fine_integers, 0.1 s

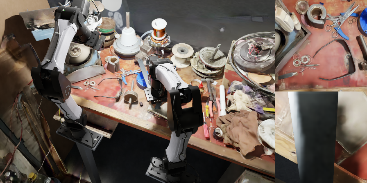R 231 -55 128, 5 -1 -100, 62 -78 4, 25. L 276 279 321, 49 2 -87, 0 -100 -2, 92. Camera -400 -253 999, 58 27 -77, 43 -90 0
23130,-5511,12808,29428,10265,632,2518,27600,27871,32149,-30199,106,-7847,9200

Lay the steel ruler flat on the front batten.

22031,-5088,14761,28131,14299,1071,0,27597,27868,32152,-30200,107,-7848,9200
